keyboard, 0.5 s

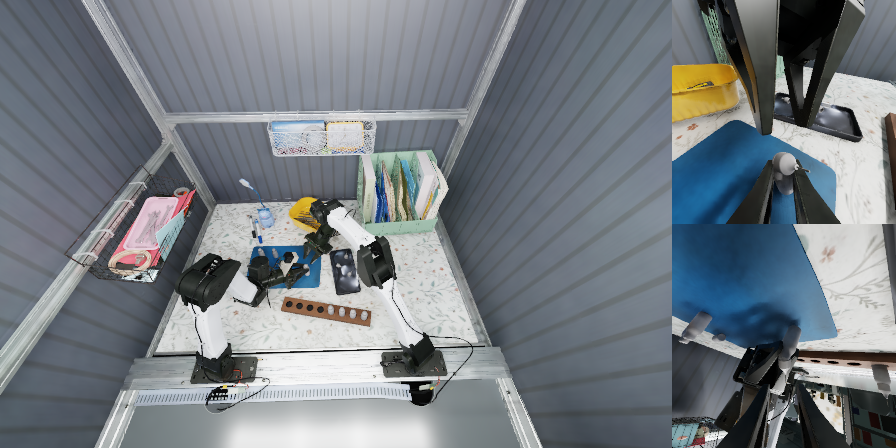R -113 792 476, -49 79 -37, 78 21 -59, 27. L -135 843 462, 86 25 45, 48 -7 -87, 20. Camera 892, -1 77 63, 100 1 0

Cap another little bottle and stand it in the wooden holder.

R> a10 f10 w1 i3 j1 L> x5
